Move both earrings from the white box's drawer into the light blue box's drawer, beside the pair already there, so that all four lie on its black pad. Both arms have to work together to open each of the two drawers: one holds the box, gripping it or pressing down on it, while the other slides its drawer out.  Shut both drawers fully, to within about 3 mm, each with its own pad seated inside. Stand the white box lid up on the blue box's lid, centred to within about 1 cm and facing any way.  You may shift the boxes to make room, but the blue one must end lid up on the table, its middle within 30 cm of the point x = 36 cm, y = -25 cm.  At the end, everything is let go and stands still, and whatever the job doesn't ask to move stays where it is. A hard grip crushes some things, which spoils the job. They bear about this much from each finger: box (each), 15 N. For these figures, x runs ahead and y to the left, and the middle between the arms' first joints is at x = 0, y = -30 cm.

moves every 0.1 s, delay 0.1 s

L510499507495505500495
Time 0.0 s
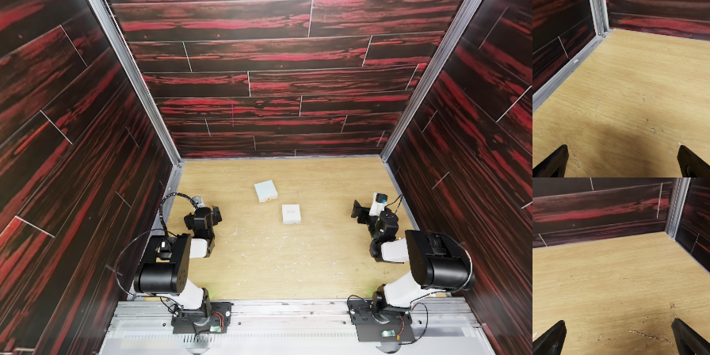C550 R601699376509526596599507489094 L424706373464543583593505537095

L520498514490510501495
L527495520486514501495
L532493521484518502495
L531497516482520502495
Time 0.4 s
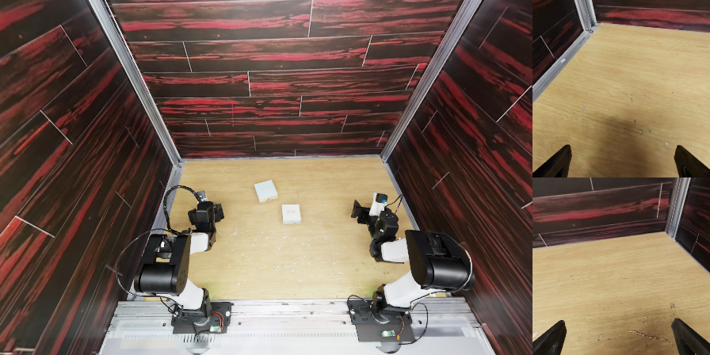C550 R601699376509526596599507489094 L430705380473551582596508527087

L530501511481522502495
L529503509482523501495
L529504509482525501495
L529506509483526500495
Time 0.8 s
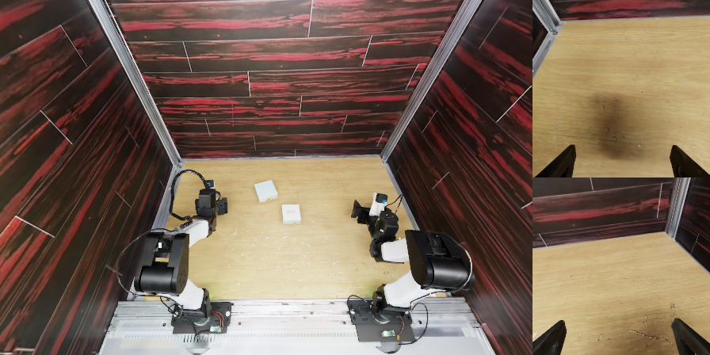C550 R601699376509526596599507489094 L438702385488562577599512506081

L528507509484526500495
L528506508486527499495
L526505508487527498495
L525503508489527497495
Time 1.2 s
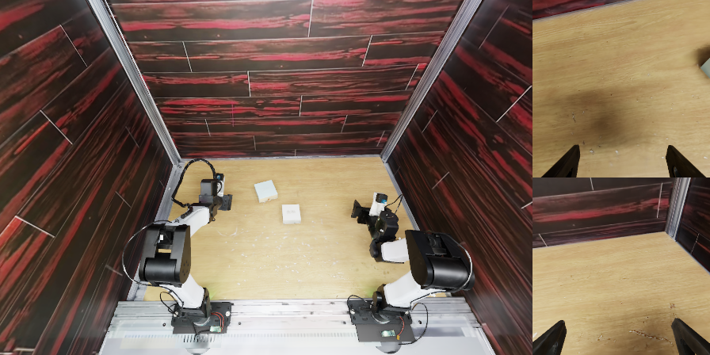C550 R601699376509526596599507489094 L446703389507572569597510480073

L524501508491528497495
L525501507493528496495
L525500507494529495495
L526500507495529494495
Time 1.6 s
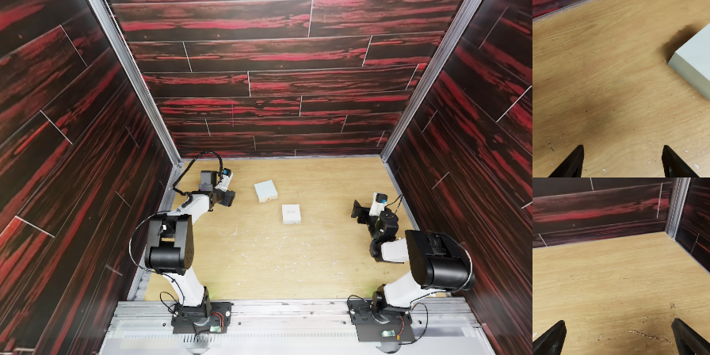C550 R601699376509526596599507489094 L453703394525577559589505455066

L526499508497529493495
L527498507498529492495
L527498507499529491495
L527497507501528490495
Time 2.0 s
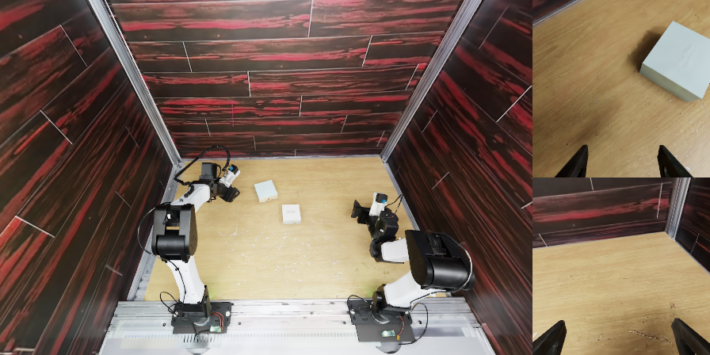C550 R601699376509526596599507489094 L460703398544576549575500433060

L527497507502528489495
L528497507503527488495
L529496508504527487495
L530496508505526486495
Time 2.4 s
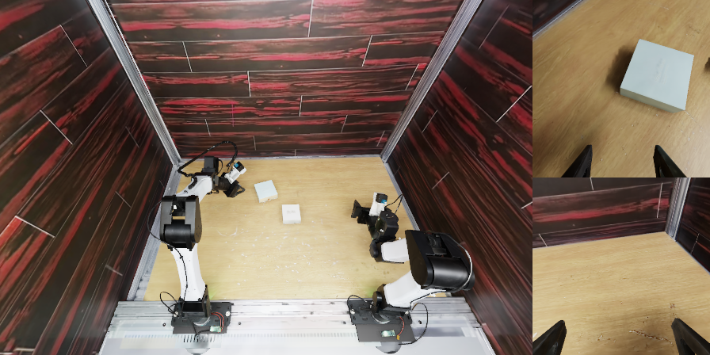C550 R601699376509526596599507489094 L468703403561570538556497417053

L532495508506526485495
L534496508507525484495
L534496507506523484495
L530497504505519486495
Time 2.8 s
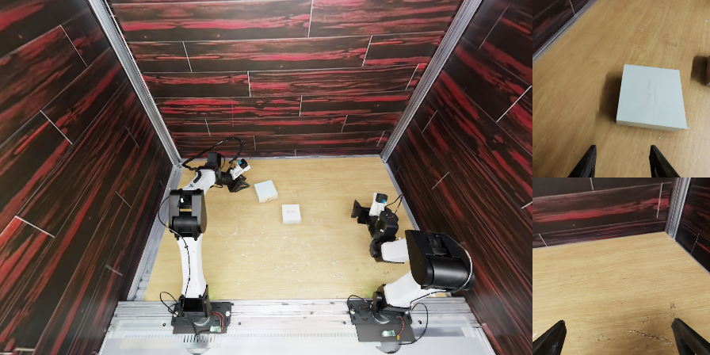C550 R601699376509526596599507489094 L475703410575560529537499407046

L528499500502514489495
L524500498501509492495
L520501499500506494495
L517502501500504495495
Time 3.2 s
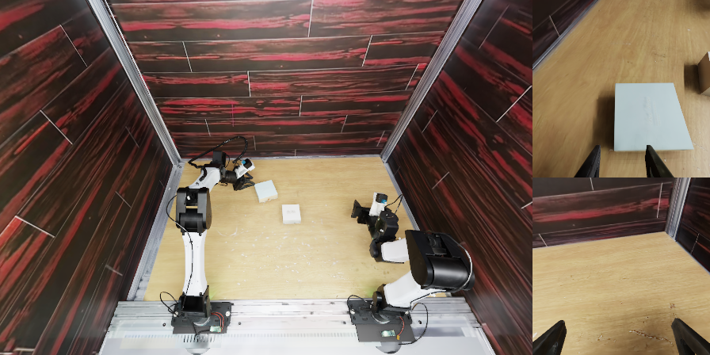C550 R601699376509526596599507489094 L481704410581555523528499404039

L514502503500503495495
L513503504500503495495
L512502504500503495495
L513502504500503495495
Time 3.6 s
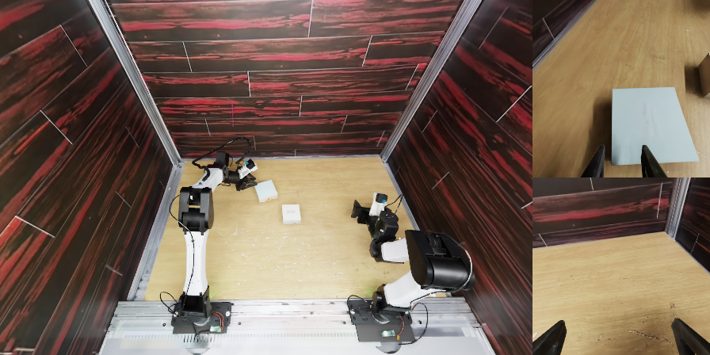C550 R601699376509526596599507489094 L484706412581554522526500404032

L512501502499502495495
L510499501499502496495
L508498501499502496495
L506498500499502496500
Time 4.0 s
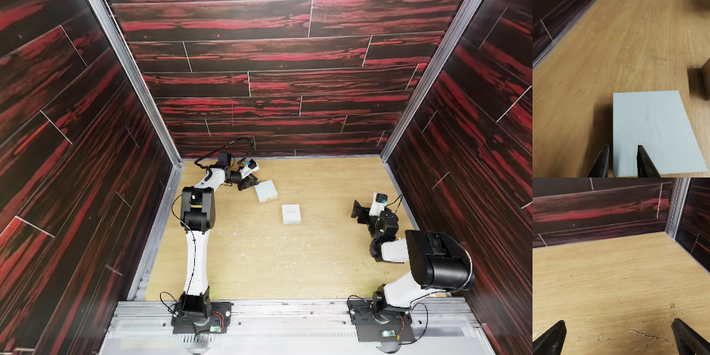C550 R601699376509526596599507489094 L485706412582554522526501403025

L505499500499502496500
L505500499498502496500
L505500499498502497500
L503499499499501497500
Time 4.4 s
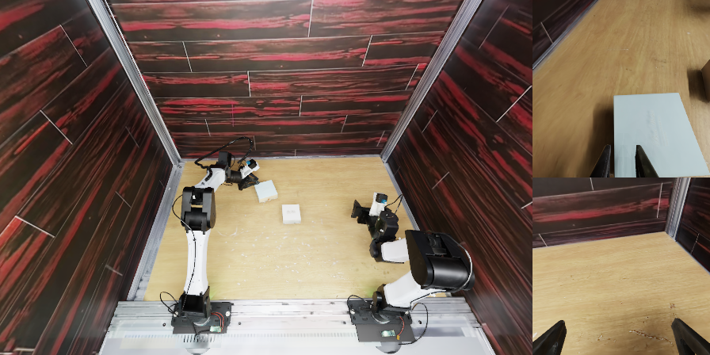C550 R601699376509526596599507489094 L486706413583552521525500403024

L502498498
L501499497
hold
hold
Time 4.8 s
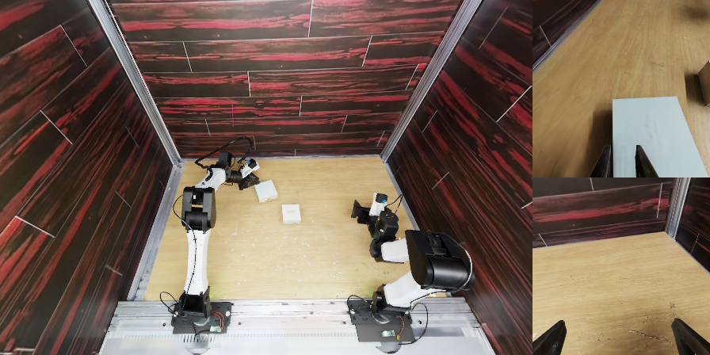C550 R601699376509526596599507489094 L486706413584550520524499403024

hold
hold
hold
L500497501
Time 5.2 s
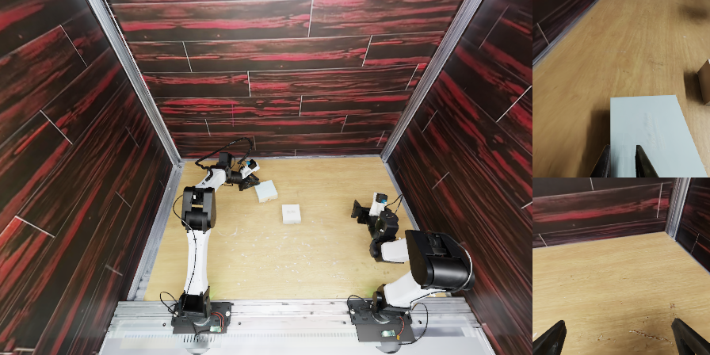C550 R601699376509526596599507489094 L486707412584550520524498403024

L500496501
L500496501
L507498498
L514499496
L516505495501501501500
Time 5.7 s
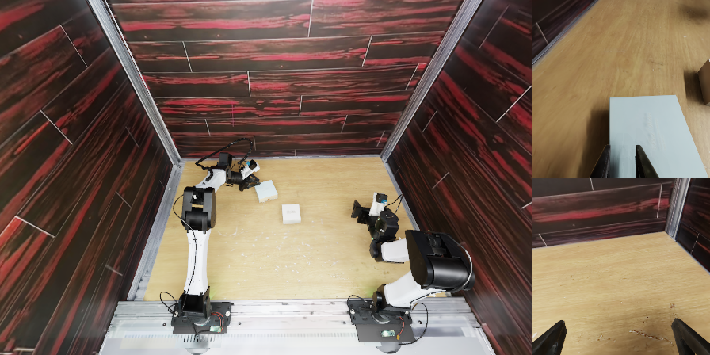C550 R601699376509526596599507489094 L488709411584550519524496403024

L513504498
L506501503504500501500
L500504504503499501500
L498506505502498502500
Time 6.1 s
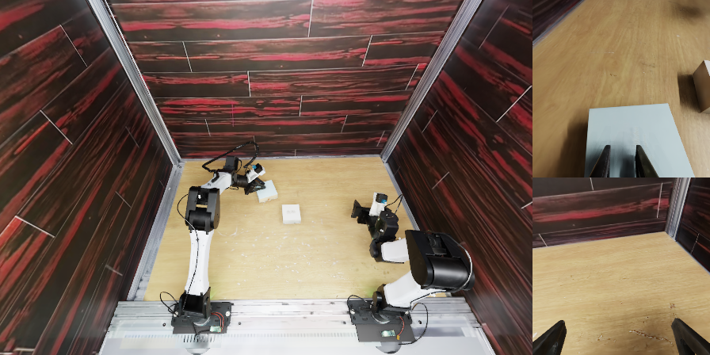C550 R601699376509526596599507489094 L493711409585550517521497402024

L497508504
L497509503
L495511503
L495513504
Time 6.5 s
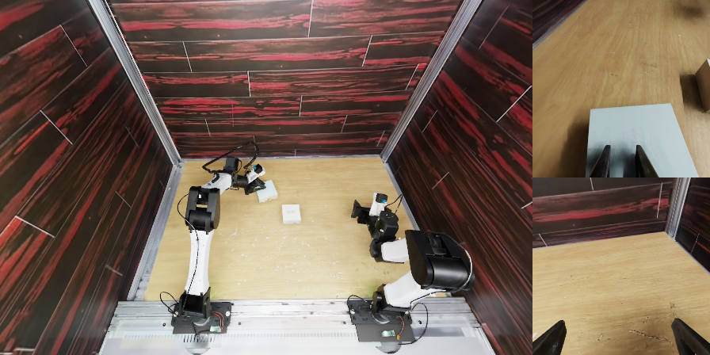C550 R601699376509526596599507489094 L493711409585549517521498402024

L495515503
L496515503
L496515502
L495515502498499502500
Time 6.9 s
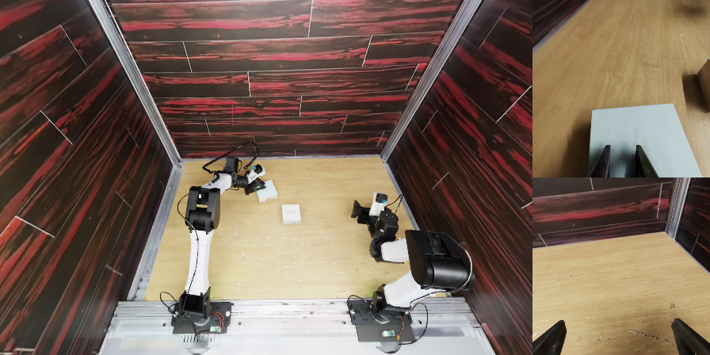C550 R601699376509526596599507489094 L493711410585549518521500402024

L495515501498498502500
L496515501498499502500
L496515501498499502500
L496515501498499502500
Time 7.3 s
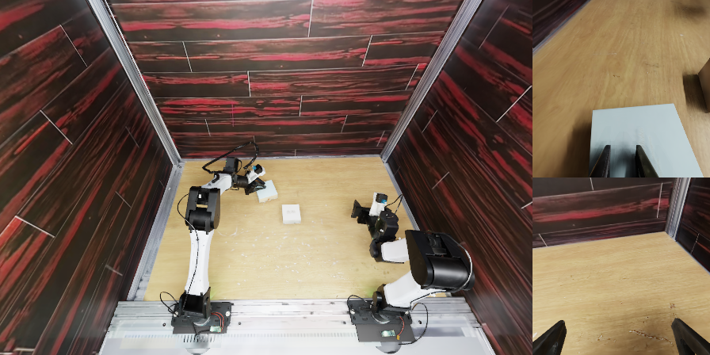C550 R601699376509526596599507489094 L493712410585548518521500402024

L496514500498499502500
L496514500498499503500
L496514500497498503500
L496513499497498503500
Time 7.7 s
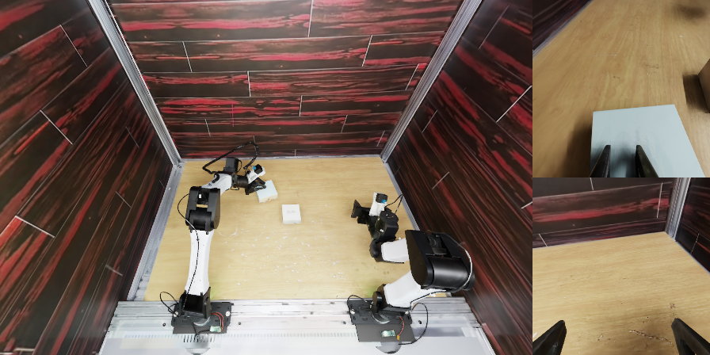C550 R601699376509526596599507489094 L494712410586547518520500402024

L496513499497498503500
L496512499497498503500
L496512499497498503500
L496512499497498503500
L496512499497498503500
L496512499497498503500
L496512499497498503500
L496512499497498503500
L497512499497498503500
L496512499497498503500
R487500494499499500460 L496512495497498503500
R474501488497499499460 L496512491497498503500
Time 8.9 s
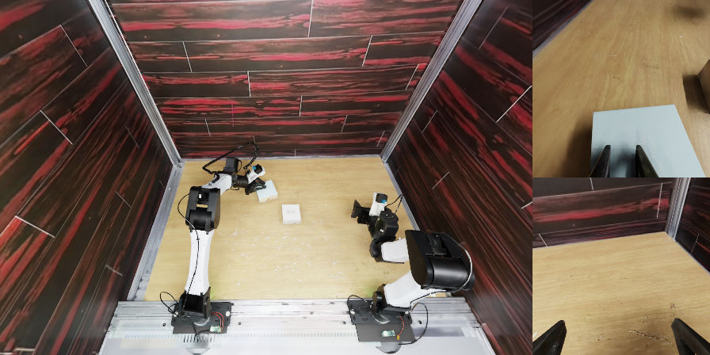C550 R601699376509526596599507489075 L494712410586547518520500402024

R464501481496499499460 L495512487497498503500
R463500479496500499479 L495513483496498504500
R470502479495502499489 L495512480495498505500
R472506478493503499500 L494513475493498505500
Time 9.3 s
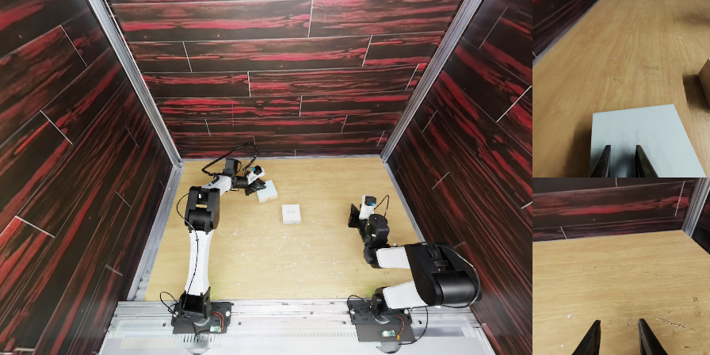C550 R586698371502528596600505497034 L494711409587545520520505402023

R472507477492503499500 L494513471492499505500
R472508476491504499500 L495513469492499505500
R485509482492505499500 L496513473491499505500
R486509483492505498500 L496513469491500504500
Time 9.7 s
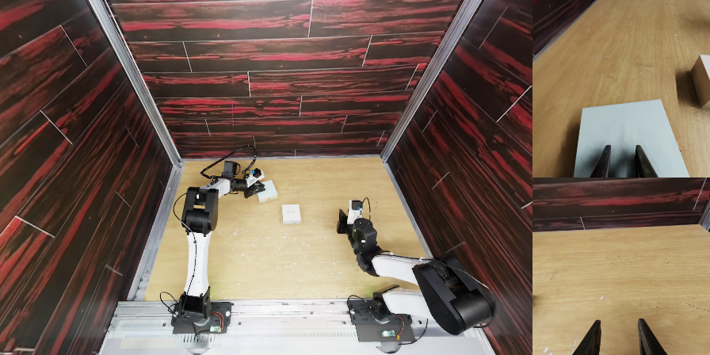C550 R572699364498534594600503501034 L493711405586546521521506402023

R481506484492504498500 L496513465491501504500
R470501482493502498500 L496513458491501504500
R479496489496503499500 L497513464491501504500
R482498488496504499500 L497513464492501504500
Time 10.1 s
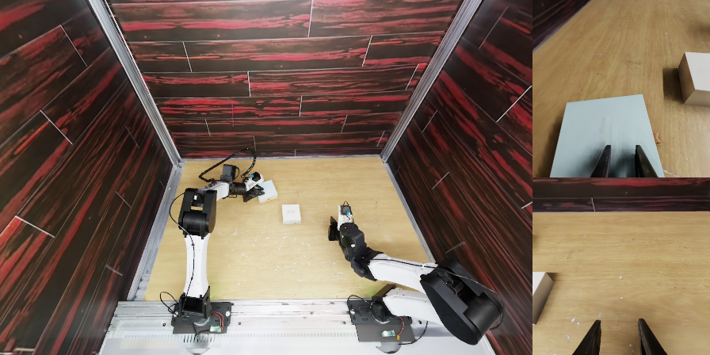C550 R562701358495541591600501505034 L492711399587546520520505402023

R480500486495504499500 L496513463492501504500
R470499483494502499500 L496513457492501504500
R479497489496503500500 L496512464492501504500
R482500488495504499500 L496511465492501504500
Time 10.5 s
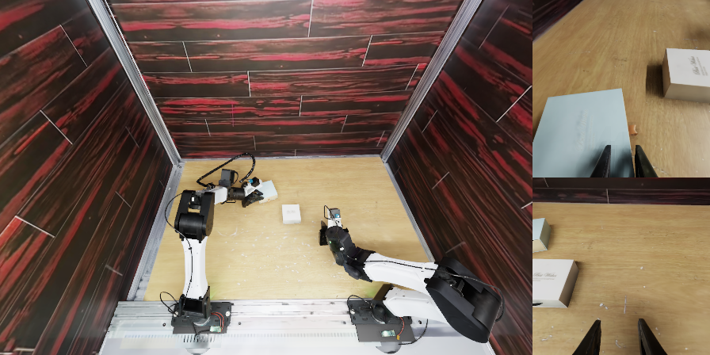C550 R552700354492545589600501508034 L491712393587546520519507402023

R479504485494503497500 L497511462490501503500
R470503482493501497500 L496511455489501503500
R479501487495502498500 L497510461489501503500
R482501488496503498500 L497511461489501503500
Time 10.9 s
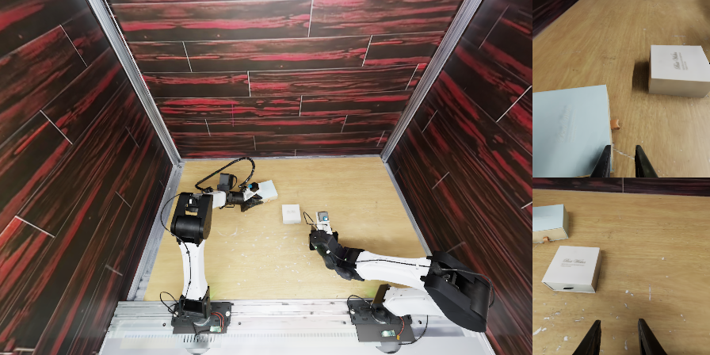C550 R542701348490551585599500512034 L490712386587546519517508402023

R479502486495503498500 L497510461490501504500
R470502484495501497500 L496509458490500504500
R477500488496501498500 L497501470494500503500
R480501488497502498500 L503479482504503498500
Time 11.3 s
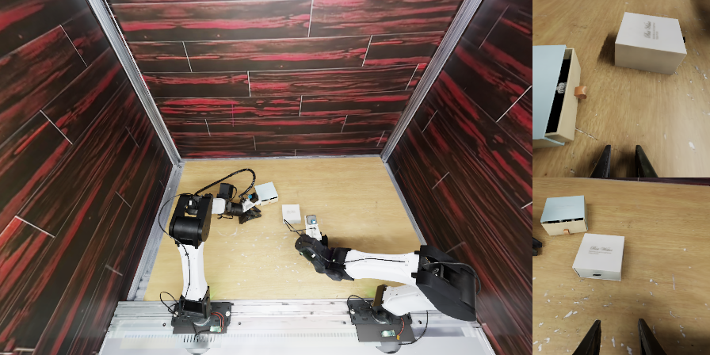C550 R531702344488556582599500515034 L488720375584553513518496402023

R479502486496502498500 L503478478504503498500
R470501484496501498500 L503478472504503497500
R477500488498501498500 L504478478504503497500
R479501489498501498500 L505478481505503497500
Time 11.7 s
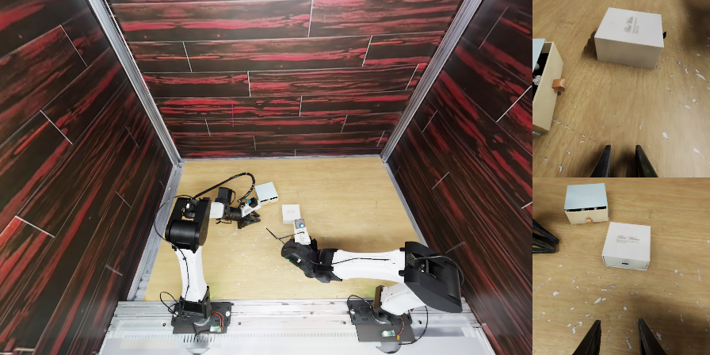C550 R521703339485560579598500518034 L487720368584554512518495402023

R478502487498501497500 L505478481505504497500
R469502485497500497500 L505478476505504496500
R476500488 L505478481505504496500
R478502490499502498500 L506478484505504496500
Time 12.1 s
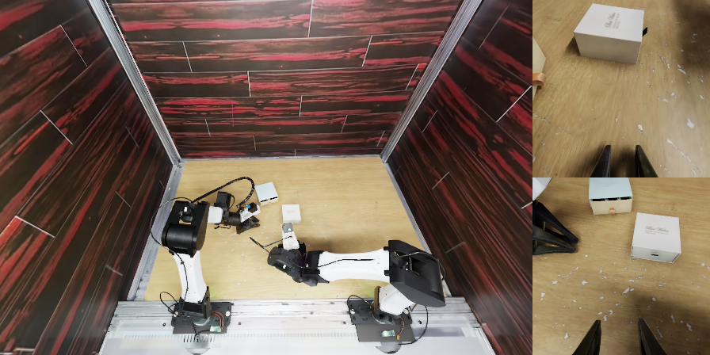C550 R511704334483563576598501521034 L487720362584554511517495402023

R479504489499502497500 L506478487505503496500
R474505488499501497500 L506478485505503496500
R477504489 L506478486505503496500
R490501495501502498500 L507478491505503496500
